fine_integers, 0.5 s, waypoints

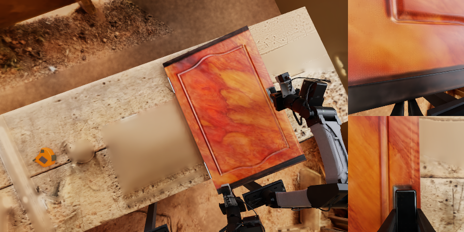R 452 -459 102, 43 -6 -90, 4 -100 8, 27. L 87 -138 24, 41 -34 -84, -1 -93 37, 7. Camera 490 54 917, 2 -7 -100, -33 -94 6
45152,-45851,10205,29972,888,6677,2696,8680,-13789,2405,27032,1031,5889,685

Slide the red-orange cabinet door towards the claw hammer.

44878,-45263,10102,29926,453,6646,0,11844,-11745,2819,26874,1391,6978,664
